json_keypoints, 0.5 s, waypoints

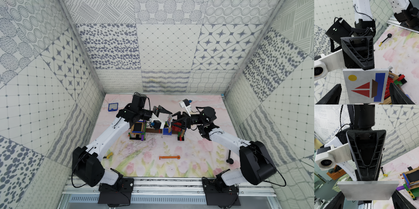R 266 -12 312, -11 99 7, 79 14 -60, 69. L 267 11 320, -6 -96 -28, -60 26 -76, 73. Camera -95 65 906, 62 1 -78, 1 -100 0
{"right": {"points": [280.2, -131.1, 303.4, 231.3, -18.2, 338.7, 301.4, -6.2, 285.8]}, "left": {"points": [273.8, 126.0, 353.5, 239.1, 22.9, 284.8, 295.1, -0.9, 355.3]}}

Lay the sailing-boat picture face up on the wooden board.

{"right": {"points": [280.3, -131.4, 303.1, 248.6, -15.6, 326.3, 286.3, -9.4, 297.8]}, "left": {"points": [274.0, 126.0, 353.4, 252.2, 17.5, 300.4, 283.0, 4.4, 339.1]}}
